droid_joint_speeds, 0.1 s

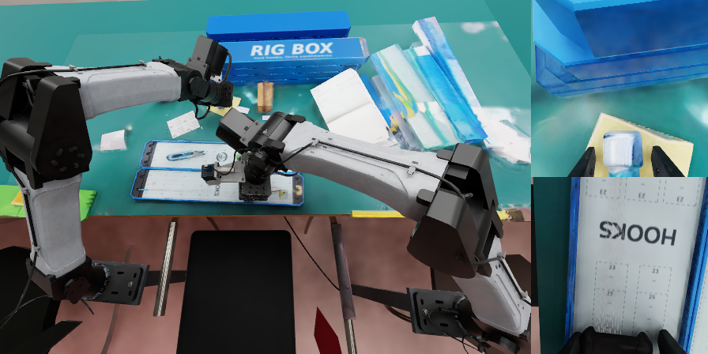R joints 59 142 121 -55 -12 -37, 244 80 17, -6 31 -95, 99 13 -1, 60. L joints -26 134 99 -22 -14 -19, 532 190 17, 59 -1 -81, -4 -100 -1, 45. Camera 55 1 551, 38 6 -92, 8 -100 -3

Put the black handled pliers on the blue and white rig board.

[-0.02, -0.22, 0.30, -0.54, 0.00, -0.02, 0.30, 0.01, -0.15, 0.06, -0.26, 0.04, 0.03, 0.51]
